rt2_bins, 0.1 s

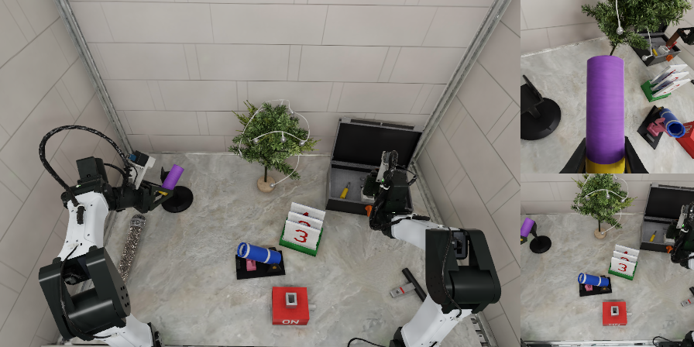R 506 -330 180, 94 -19 -28, 19 98 -3, 32. L 379 311 239, 55 -68 -48, -61 -72 32, 32. Camera -129 54 922, 65 -1 -76, 0 -100 1

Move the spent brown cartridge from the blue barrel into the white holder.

0 128 128 126 128 129 129 212 128 128 128 128 128 128 212
